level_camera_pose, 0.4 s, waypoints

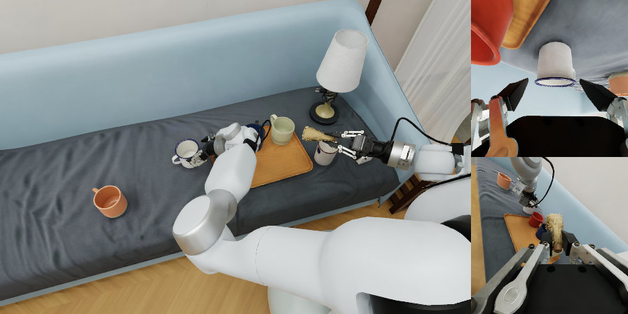R 278 719 545, -85 24 47, 27 -56 78, 21. L -153 880 605, -60 70 39, -51 5 -86, 97. Camera 974, 0 84 55, 100 0 0
R569680386415524547527444578021 L462720401440570539449505414097

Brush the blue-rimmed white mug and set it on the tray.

R569680386415524547527444578000 L453729405439570538450504413095
